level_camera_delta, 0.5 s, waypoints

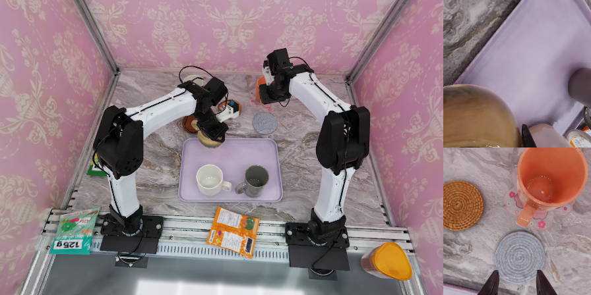R 176 693 612, -9 89 45, 98 -1 21, 34. L -5 722 445, 36 93 -5, 61 -28 -74, 9. Camera 841, 0 87 49, 100 0 0

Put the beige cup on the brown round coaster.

R429482390492465497501 L443501599499474501491
